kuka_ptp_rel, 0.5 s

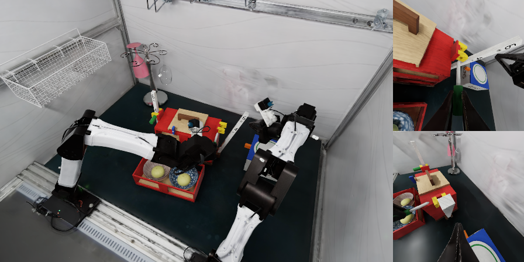R joints -10 117 105 -54 -62 -63, 473 -235 233, 34 84 -43, 93 -37 1, 0. L joints -64 118 95 -17 -44 -70, 346 -129 189, 86 -19 -47, 13 -81 57, 15. Camera -134 -299 817, 61 30 -73, 44 -90 0

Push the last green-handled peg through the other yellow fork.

R: PTP_REL {A1 1.12, A2 -1.07, A3 -1.38, A4 2.00, A5 0.17, A6 1.61}
L: PTP_REL {A1 0.18, A2 0.35, A3 0.31, A4 0.03, A5 0.16, A6 -0.06}
L: GRIP(0.0)
